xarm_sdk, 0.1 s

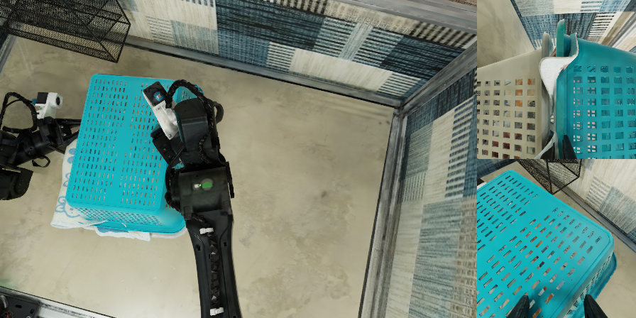R 486 -33 237, 49 61 -63, 77 -64 -2, 49. L 466 189 115, 61 -79 -2, -1 -3 100, 6. Camera 304 -216 866, 22 5 -97, 24 -97 0
right.set_servo_cartesian([485.8, -33.4, 237.0, -177.8, -50.8, 48.4])
right.set_gripper_position(440)
left.set_servo_cartesian([466.4, 189.4, 114.8, 90.9, -1.7, 37.5])
left.set_gripper_position(54)

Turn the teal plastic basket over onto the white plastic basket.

right.set_servo_cartesian([499.4, -16.5, 223.2, -179.9, -51.1, 48.5])
right.set_gripper_position(452)
left.set_servo_cartesian([460.8, 183.7, 103.1, 92.3, 0.3, 36.5])
left.set_gripper_position(0)
